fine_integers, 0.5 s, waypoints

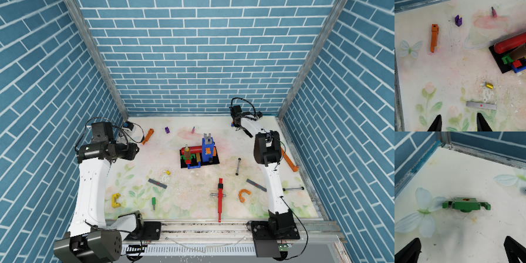R 566 -321 71, 35 -69 -64, -91 -42 -4, 94. L 279 322 262, 60 -15 -79, -24 -97 0, 37. Camera -123 35 861, 64 0 -77, 0 -100 -1
56581,-32076,7103,21028,-13730,10210,9375,27923,32243,26179,28808,-3509,9878,3709

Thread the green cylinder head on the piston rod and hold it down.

56780,-32676,5503,20034,-13537,10253,9400,27951,32321,26254,28797,-3597,9828,3780
